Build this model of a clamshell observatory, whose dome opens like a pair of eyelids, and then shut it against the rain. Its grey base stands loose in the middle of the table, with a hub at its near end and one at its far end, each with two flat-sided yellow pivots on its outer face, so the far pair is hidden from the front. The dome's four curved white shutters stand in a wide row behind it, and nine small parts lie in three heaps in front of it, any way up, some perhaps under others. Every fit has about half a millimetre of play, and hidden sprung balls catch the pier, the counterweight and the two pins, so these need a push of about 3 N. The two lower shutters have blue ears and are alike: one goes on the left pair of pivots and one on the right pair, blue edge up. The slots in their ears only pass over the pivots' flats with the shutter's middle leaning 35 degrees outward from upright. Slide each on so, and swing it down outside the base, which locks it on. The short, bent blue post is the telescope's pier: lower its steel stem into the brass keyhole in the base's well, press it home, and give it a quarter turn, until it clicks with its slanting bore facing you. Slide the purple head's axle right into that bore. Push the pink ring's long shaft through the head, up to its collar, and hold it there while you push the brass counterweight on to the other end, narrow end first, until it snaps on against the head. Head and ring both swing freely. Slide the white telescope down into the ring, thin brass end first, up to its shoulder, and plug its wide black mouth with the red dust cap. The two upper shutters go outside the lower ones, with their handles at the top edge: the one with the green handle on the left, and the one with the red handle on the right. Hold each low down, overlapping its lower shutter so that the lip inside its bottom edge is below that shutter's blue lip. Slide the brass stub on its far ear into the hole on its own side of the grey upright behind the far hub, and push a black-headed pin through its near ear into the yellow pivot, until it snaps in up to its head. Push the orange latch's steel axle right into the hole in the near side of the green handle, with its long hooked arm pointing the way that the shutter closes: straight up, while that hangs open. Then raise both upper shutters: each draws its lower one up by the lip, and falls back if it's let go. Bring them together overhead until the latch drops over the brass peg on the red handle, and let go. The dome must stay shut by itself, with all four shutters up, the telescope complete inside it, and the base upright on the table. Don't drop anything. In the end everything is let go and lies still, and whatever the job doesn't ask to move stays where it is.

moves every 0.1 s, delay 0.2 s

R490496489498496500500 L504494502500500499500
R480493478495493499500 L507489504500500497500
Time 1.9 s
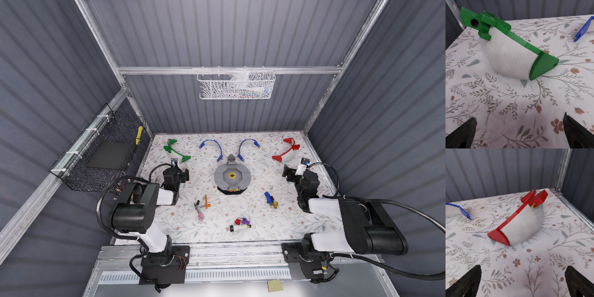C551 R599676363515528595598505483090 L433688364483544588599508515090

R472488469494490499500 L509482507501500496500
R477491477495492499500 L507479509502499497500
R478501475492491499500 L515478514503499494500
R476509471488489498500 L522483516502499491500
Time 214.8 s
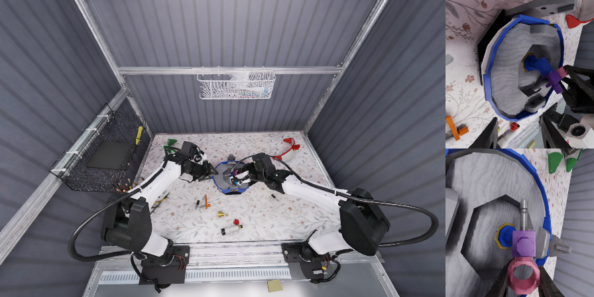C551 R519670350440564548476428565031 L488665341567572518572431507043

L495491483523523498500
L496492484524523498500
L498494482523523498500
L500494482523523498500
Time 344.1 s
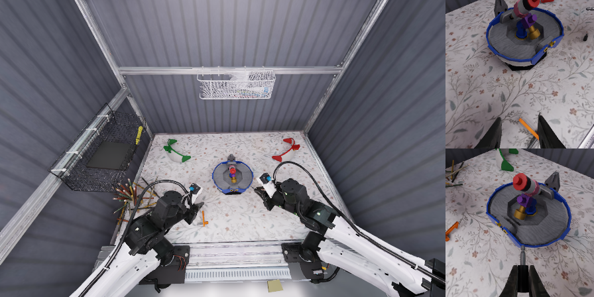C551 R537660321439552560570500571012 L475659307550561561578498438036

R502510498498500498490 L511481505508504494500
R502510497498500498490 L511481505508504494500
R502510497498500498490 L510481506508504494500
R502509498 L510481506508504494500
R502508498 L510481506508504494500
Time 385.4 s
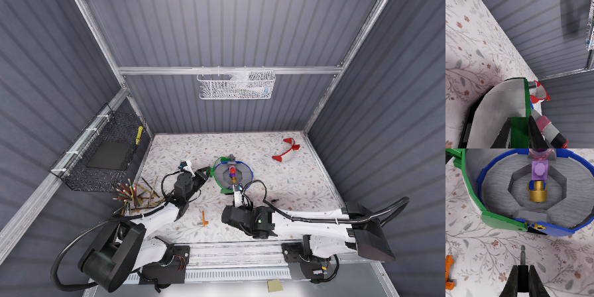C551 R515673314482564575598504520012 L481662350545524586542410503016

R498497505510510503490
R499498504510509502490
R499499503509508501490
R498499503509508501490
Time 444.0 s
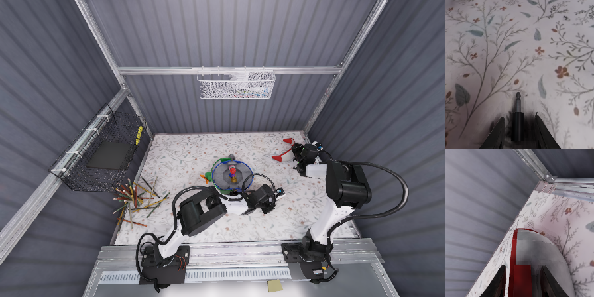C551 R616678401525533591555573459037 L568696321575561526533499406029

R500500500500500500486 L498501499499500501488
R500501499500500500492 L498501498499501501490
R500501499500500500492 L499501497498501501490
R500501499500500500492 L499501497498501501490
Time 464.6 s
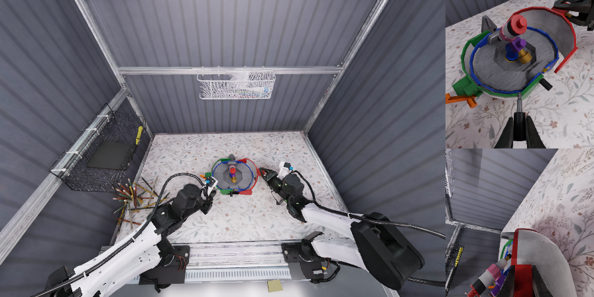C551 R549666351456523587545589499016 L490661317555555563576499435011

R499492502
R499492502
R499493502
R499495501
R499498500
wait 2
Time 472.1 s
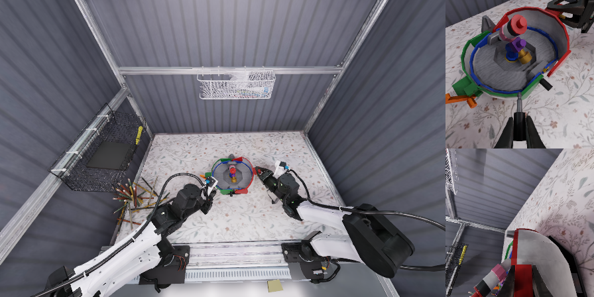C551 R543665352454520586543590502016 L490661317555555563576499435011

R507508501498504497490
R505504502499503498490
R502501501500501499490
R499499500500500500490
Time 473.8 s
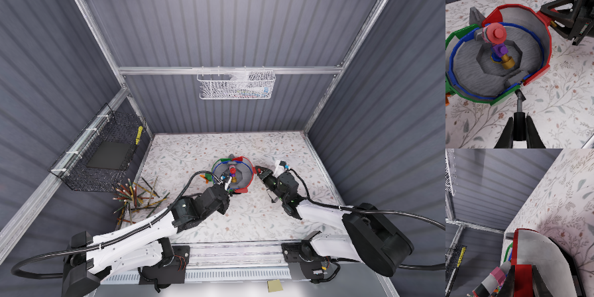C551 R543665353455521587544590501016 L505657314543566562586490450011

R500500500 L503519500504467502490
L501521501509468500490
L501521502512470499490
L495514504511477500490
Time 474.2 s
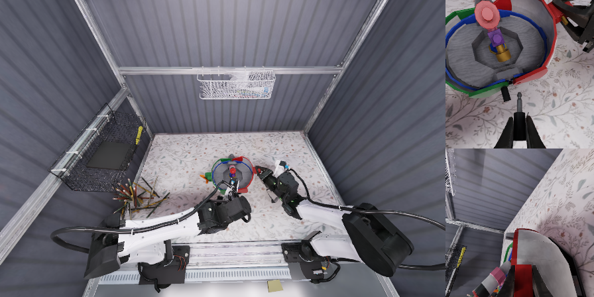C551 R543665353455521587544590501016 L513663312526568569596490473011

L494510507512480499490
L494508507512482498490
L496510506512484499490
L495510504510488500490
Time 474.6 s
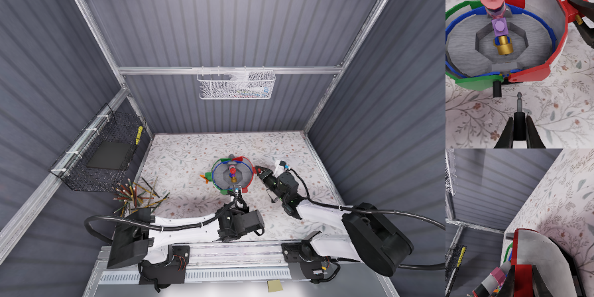C551 R543665354455521587544590501016 L517668311515562577599490489011

L492507506509490501490
L490505508508492501490
L491507508507493503490
L491509508506494504490
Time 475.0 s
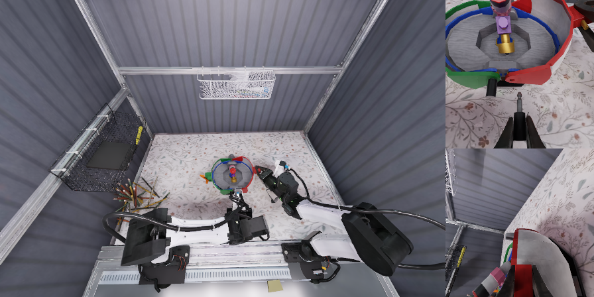C551 R543665354455521587544590501016 L519671311509556582599486499011

L490511508506495505490
L490510508506495505490
L488508506505495505490
L486508504504496506490
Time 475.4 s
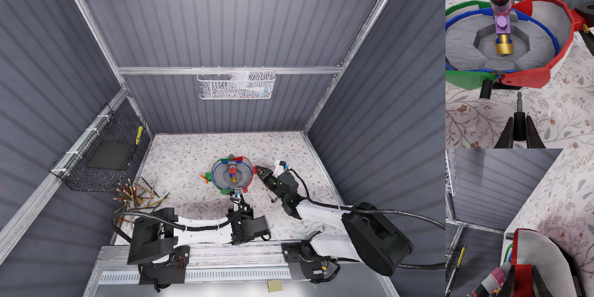C551 R543665354455521587544590501016 L521673313508553585598482502011

L485506503504496507490
L484506503503497507490
L484506503503497508490
L484507503503497508490
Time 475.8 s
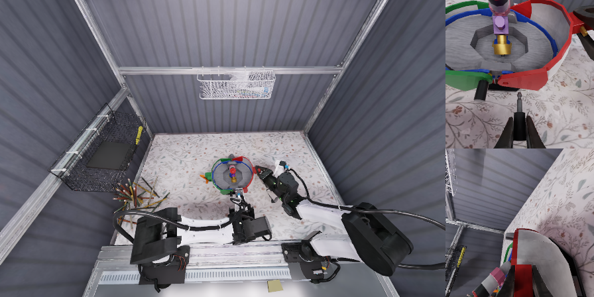C551 R543665354455521587544590501016 L522673313508551586598480503011

L483507502503497508490
L483507502503497509490
L483507502503497509490
L483507502502497509490
L483508502502497509490
L483508502502497509490
L483507502502497509490
L483507502502497509490
L483507502502497509490
L483507502502498509490
L483507502502498509490
L484507501502498509490
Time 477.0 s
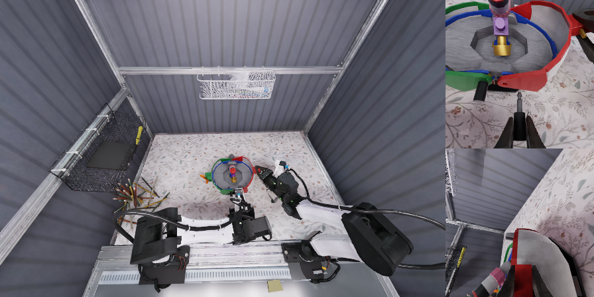C551 R543665354455521587544590501016 L522673314508550586598479503011

L484508501502498508490
L484508501502498508490
L485508501501498508490
L485508501501498508490
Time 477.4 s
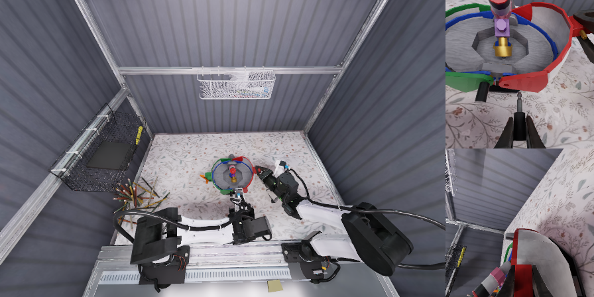C551 R543665354455521587544590501016 L522673314507550586598480504011

L485508501501498508490
L485508501501498508490
L485508501501498508490
L485508501501498508490
R499501500 L481512502502498510490
L477515503503497512490
R500501500501500500490 L476516503504497512490
L480512504503497510490
R500500501 L484507504502498508490
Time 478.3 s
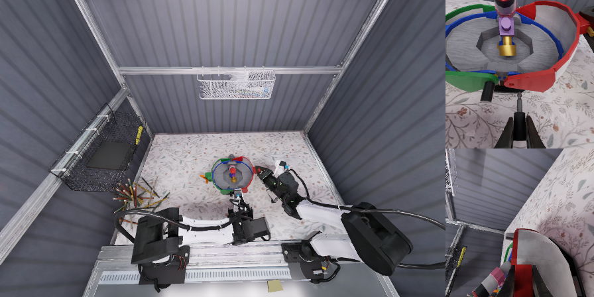C551 R543665354455521587543590501016 L520675314504549587599484504011

L489503505502498505490
R499500502 L490502505501498504490
L492501505501499503490
L494501505
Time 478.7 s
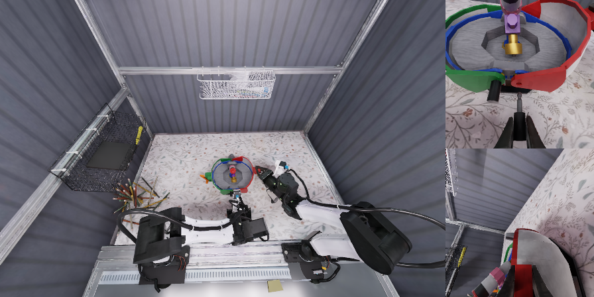C551 R543665354455520587543590502016 L518676314502548587599486505011

R500499501 L496500504501500502490
L497499504
L497499504500500501490
L497499504
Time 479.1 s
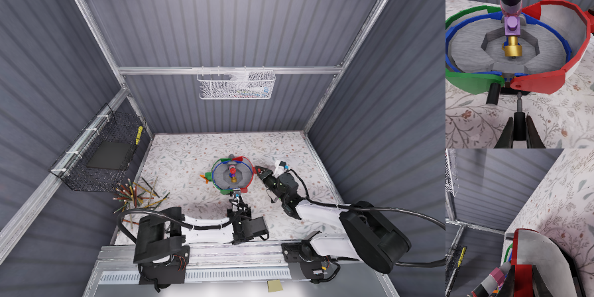C551 R543665354455520587543590502016 L518676315502548588599485505011

L497499503
L497500502
L497500502
L497500502
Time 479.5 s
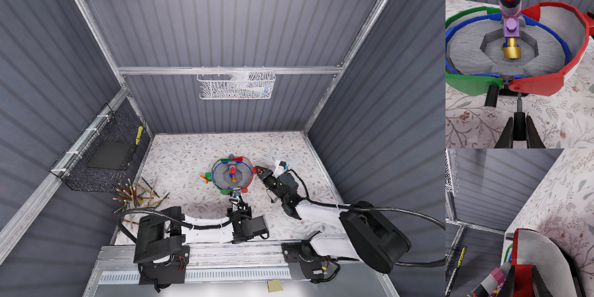C551 R543665354455520587543590502016 L518676316503548588599484505011

L497500502
L497500502
L496500502
L497500501
L498500500
L498500500
L498500500
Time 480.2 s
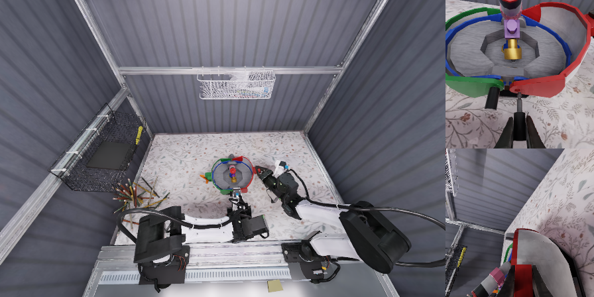C551 R543665354455520587544590502016 L518676316502548588599485506011

L498500500
L498500500
L498500500
L498500500
L498500499
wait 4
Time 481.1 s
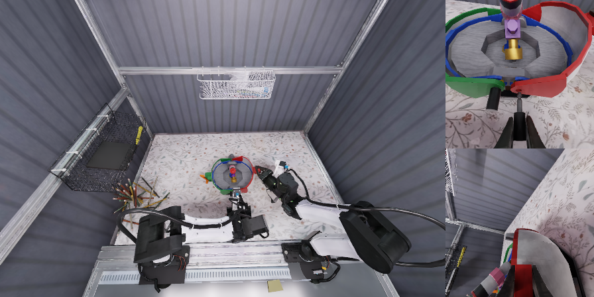C551 R543665354455520587544590502016 L518676316502548588599486505011

R500500499 L499500500
L499500501
L500500502
L500500502
L500500503
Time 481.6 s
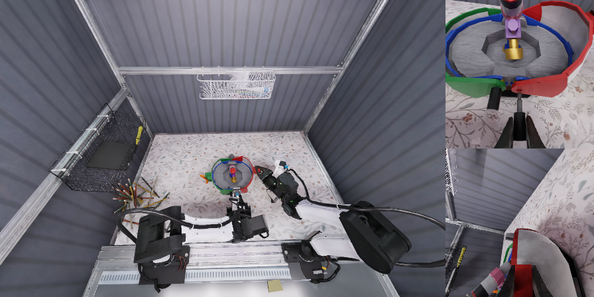C551 R543665354455520587544590502016 L518676316501548588599487506011

L501500502
L501500502
L501500502
L501500502
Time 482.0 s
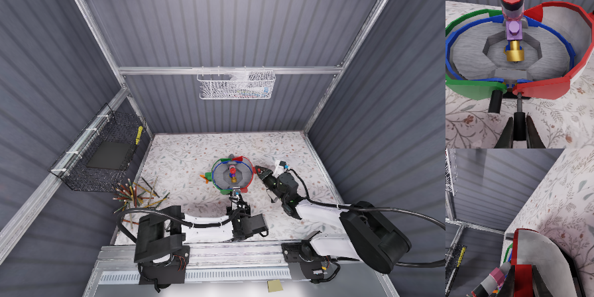C551 R543665354455520587544590502016 L517676317501548588599488506011

hold
hold
hold
hold
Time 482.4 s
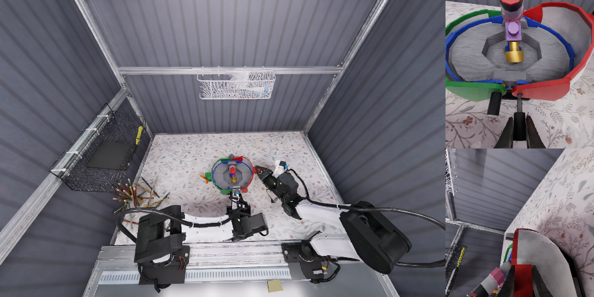C551 R543665354455520587544590502016 L517676318501548588599488506011

hold
hold
hold
hold
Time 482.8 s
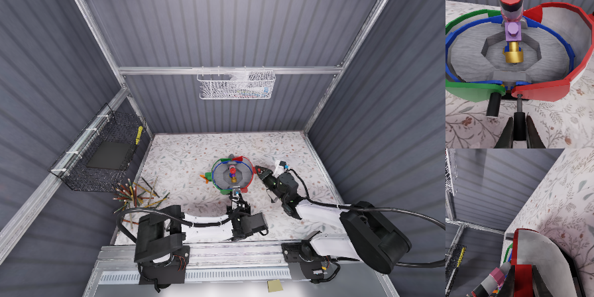C551 R543665354455520587544590502016 L517676318501548588599487506011

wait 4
L500500501
L500500502
L501500503
L500499504
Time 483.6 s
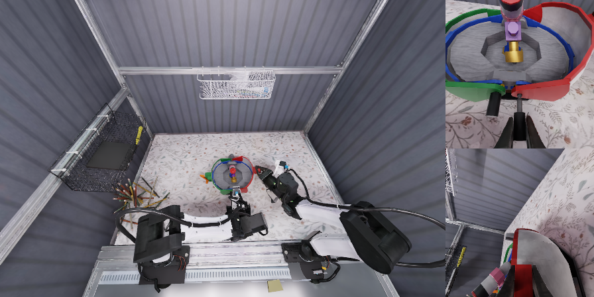C551 R543665354455520587544590502016 L517676318502548588599486505011

L500499505
L500498506501500500490
L499497508502499500490
L499498507
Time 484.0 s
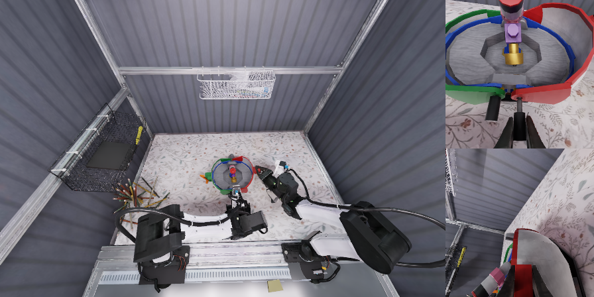C551 R543665354455520587544590502016 L517676319502548588599486505011

L499497509
L498496512503498498490
L498496512503497498490
L499496513503497497490
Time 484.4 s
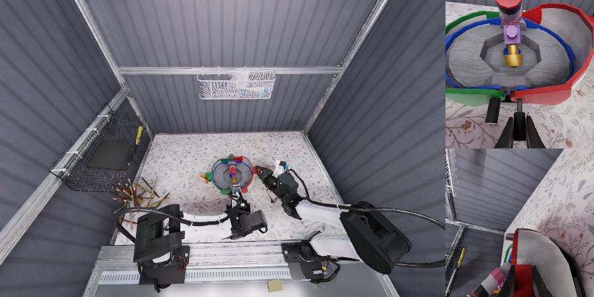C551 R543665354455520587543590501016 L517675319502548588599488504011

L500500500500500500490
hold
hold
hold
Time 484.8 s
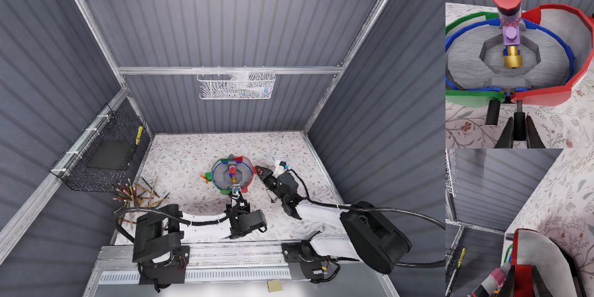C551 R543665354455520587543590501016 L517675320503548588599488504011

L500500502500499499490
L500499503501498498490
L499498505501497498490
L499498507501497498490
L499497509502497498490
L498496511502497498490
L498496513503496498490
L498495515503496498490
L500500500500500500490
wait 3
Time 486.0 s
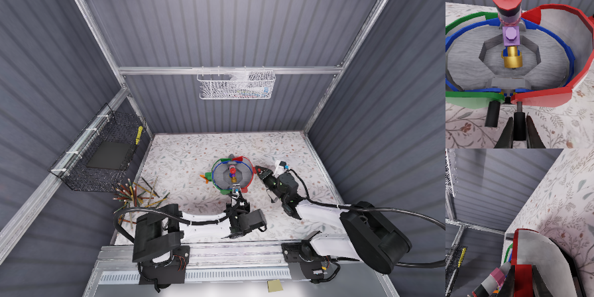C551 R543665354455520587543590501016 L517675320503548588599488504011

R500500500500500499514
R500500500500500499506
hold
R500508500497500500500
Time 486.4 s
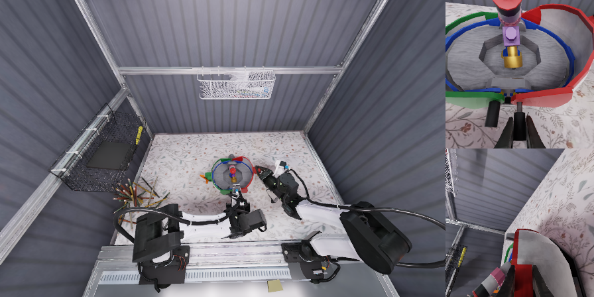C551 R544664354455518587543590503021 L517675320503548588599488504011

R500513500494500499500
R500514500494500499500
R499515500494500499500
R499514500494500499500
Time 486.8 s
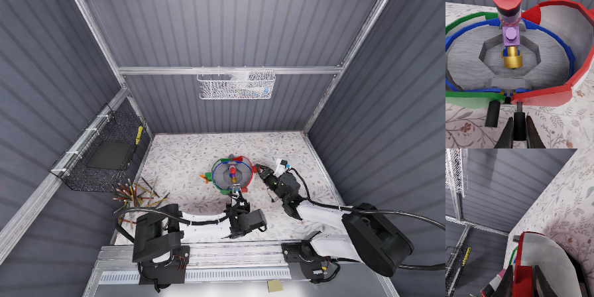C551 R543661354455515588543590507022 L517675320503548588599488504011

R500515500494500499500
R500515500494500499500 L500500501501499500490
R500515500494500499500 L500499502501498499490
R499515500494500499500 L499498504
R500515500494500499500 L499498506502498499490
R500515500494500499500 L498497508502497500490
R500515500494500499500 L498496510502497500490
R499515499494500499500 L498496511503497500490
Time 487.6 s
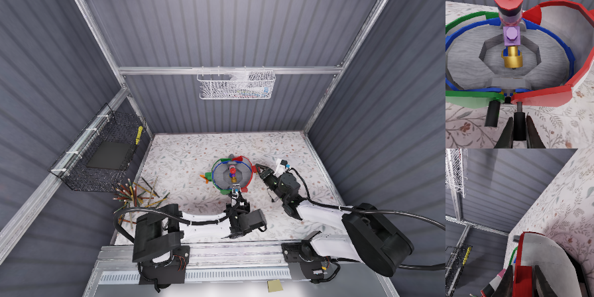C551 R543661354455515588543590507022 L517675320503548588599487504011

R499515499494500499500 L498495513503497500490
R499515500494500499500 L497495514503497500490
R500515500494500499500 L497494515504497500490
R500515500494500499500 L497494513504497501490
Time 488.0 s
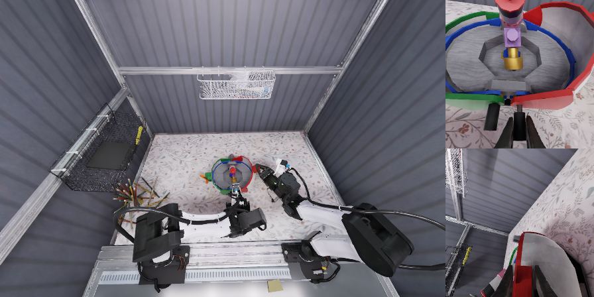C551 R544661354455514588543590507022 L517675321503548588599485505011

R500515500494500499500 L497495512504497501490
R500515500494500499500 L497495511504497500490
R499515500494500499500 L497494511504497500490
R499514499494500499500 L497494511504497500490
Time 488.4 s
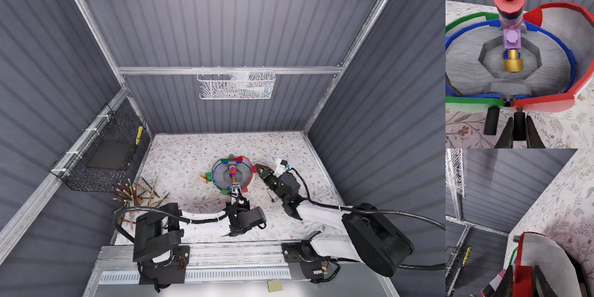C551 R544661354455515588543590507022 L517675322503548588599486505011

R499512499495500500500 L497494511504496500490
R500510499495500500500 L497494511504496500490
R500509499495500500500 L497495511504496500490
R500509499495500500500 L497494511504496499490
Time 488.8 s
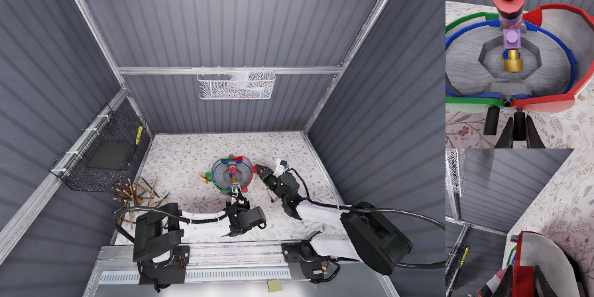C551 R544663354455516588543590506022 L517675322503548588599486505011

R500509499496500500500 L497494511504496500490
R499508499496500500500 L497494511504496500490
R499508499496500500500 L497494511504496499490
R500508499496500500500 L497494511504496500490
R500508500496500500500 L497495511504496500490
R500508500496500500500 L497494511504496500490
R499508499496500500500 L497494511504496500490
R499507499496500500500 L497495511504496500490
R499508499496500500500 L497494511504496499490
R500507500496500500500 L497494511504496499490
R500507500496500500500 L497494511504496500490
R500507500496500500500 L497494511504496500490
R499507499496500500500 L497494511504496500490
R499507499496500500500 L497494511504496499490
R499506500 L497495511504496500490
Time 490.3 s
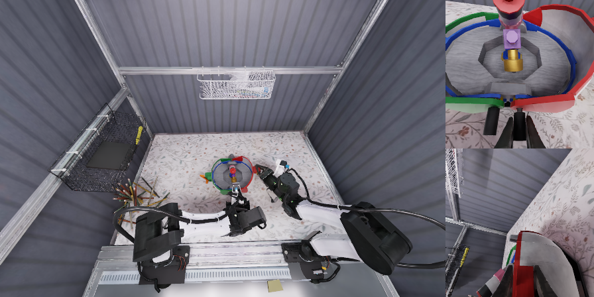C551 R544663354455517588543590504022 L517675322503548588599486505011

R500505500 L497495511504497500490
R500504500 L497494511504497500490
R499504500 L497495510504497500490
R499504500 L497495509504497500490
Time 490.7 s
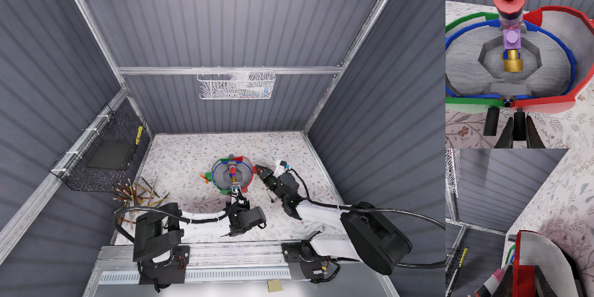C551 R544664354456518588543590503022 L517675322503548587599486505011

R499504500 L497495509504497500490
R500504500 L497495509504497500490
R499504500 L501498506502498499490
R499504500 L504501504500500499490
R499504500 L505502503
R500504500 L503500505
R500504500 L501498506502499499490
R499503500 L499496508503498499490
R499503500 L498495508503498500490
R499502500 L497494509504497500490
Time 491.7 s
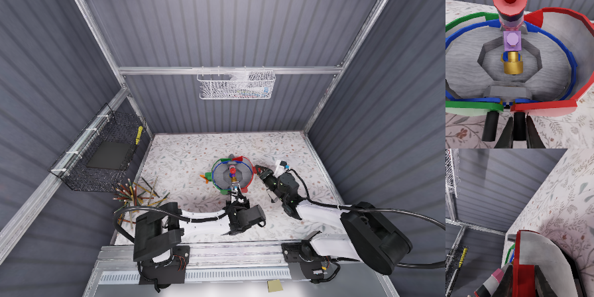C551 R544664354456519588543590503022 L517675323503549587599485505011

R499502500 L495492510505497500490
R499502500 L495492510504497500490
R499502500 L495493510504496500490
L496492510504496500490
R499502500 L495492510504496500490
L496492510504496500490
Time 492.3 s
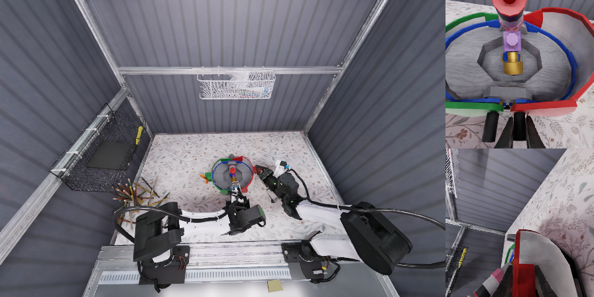C551 R544664354456519588543590502022 L517675323503549587599485505011

L496492510504496500490
L496492510504496500490
L496492510504496500490
L496492510504496500490
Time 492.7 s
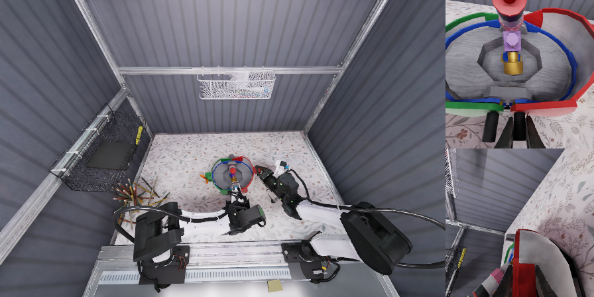C551 R544665354456520588543590501022 L517675323503549587599485505011

L496493509504496500490
L496493509504497500490
L496492509504497500490
R501503500501499504500 L501500502501500500490
R503507500500499509500 L507506495497503500490
R504510500501499513500 L507506495497503500514
R506510498501499516500 L506506496497503500512
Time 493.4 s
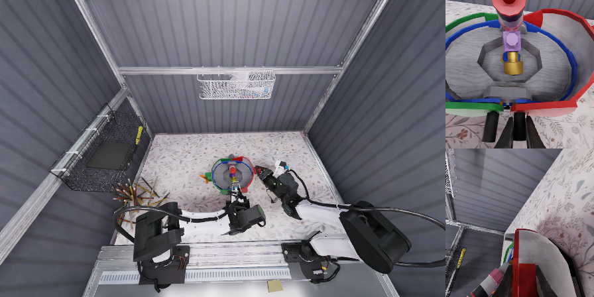C551 R544666354455520587542591500022 L517675323503549587599486505011

R506504498503499517500 L506506496497503500510
R505498498505499519500 L508506494497504500500
R504495498507499520500 L508505494497503500500
R504495498507500520500 L508506494497504500500
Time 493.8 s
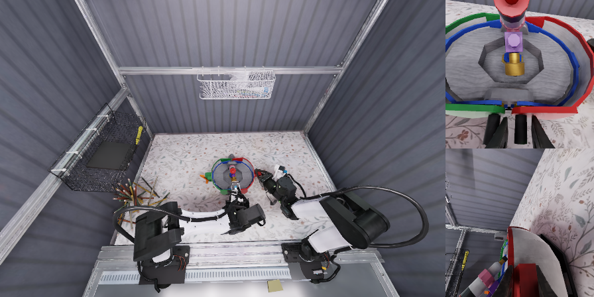C551 R544674354453520586532595495022 L517675323502549587599486505023

R504488498507500515540 L506504495498503500500
R504483498507500510540 L505503496499502500500
R504480498508500507540 L504502497
R505485497506500504520 L503501497500501500500
